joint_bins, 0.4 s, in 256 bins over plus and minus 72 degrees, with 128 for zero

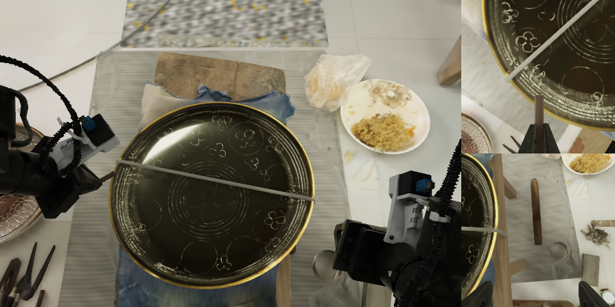R joints -14 62 82 -75 -14 2, 244 -231 362, 60 9 -80, -15 -97 -22, 79. L joints 8 98 113 -92 28 60, 336 179 352, 27 -43 -86, -83 -56 3, 7. Camera 78 -36 942, 46 0 -89, -1 -100 0

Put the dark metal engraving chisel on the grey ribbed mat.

150 114 120 132 133 176 172 143 125 103 161 125 114 0
